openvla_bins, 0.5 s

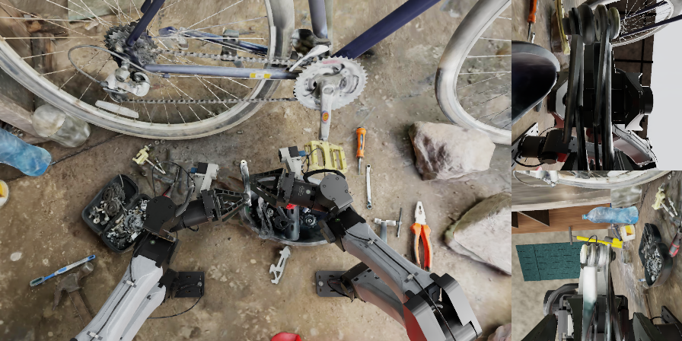R -3 30 701, -97 -22 10, 1 35 94, 59. L -28 68 685, 96 -26 12, 2 -37 -93, 28. Camera 910, 1 -31 -95

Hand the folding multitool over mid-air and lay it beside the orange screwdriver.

116 129 129 128 128 128 165 128 128 128 128 128 128 0
